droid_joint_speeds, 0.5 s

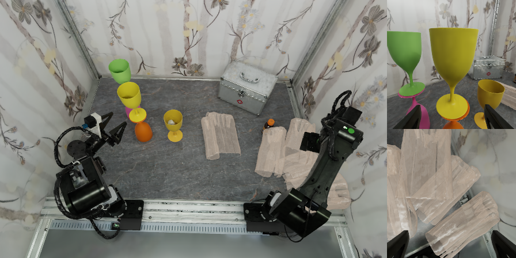R joints -36 64 72 -75 6 -16, 178 -454 235, 24 -31 -92, -38 -90 20, 93. L joints 34 73 11 81 68 -19, 286 308 237, 80 -59 11, -59 -81 3, 74. Camera -190 9 951, 53 0 -85, 2 -100 1

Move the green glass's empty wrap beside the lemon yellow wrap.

[0.04, 0.53, 0.18, 0.10, -0.11, 0.10, 0.00, 0.00, 0.00, 0.00, 0.00, 0.00, 0.00, 0.21]
